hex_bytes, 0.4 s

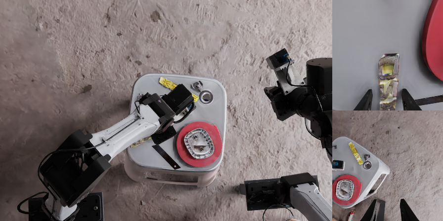R 259 831 218, -28 83 48, 87 1 49, 35. L -24 1050 152, -2 100 -1, 49 0 -87, 44. Camera 1065, 0 98 19, 100 0 0

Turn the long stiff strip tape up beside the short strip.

8008008008008008009FD7FD7FB7FE80080080084C
